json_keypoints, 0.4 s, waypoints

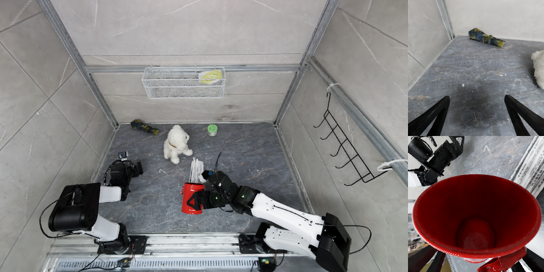R 135 -23 157, 11 75 -65, 32 -64 -69, 90. L 375 352 70, 88 17 -45, 19 -98 0, 94. Camera -122 -55 891, 65 0 -76, 0 -100 -1
{"right": {"points": [122.3, -112.8, 234.7, 117.3, 12.7, 194.6, 152.6, -57.9, 118.7]}, "left": {"points": [269.7, 332.0, 125.0, 385.3, 296.0, 70.4, 364.2, 407.8, 70.4]}}

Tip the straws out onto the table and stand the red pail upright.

{"right": {"points": [121.4, -116.0, 221.4, 123.0, -7.0, 160.6, 146.4, -53.8, 116.1]}}
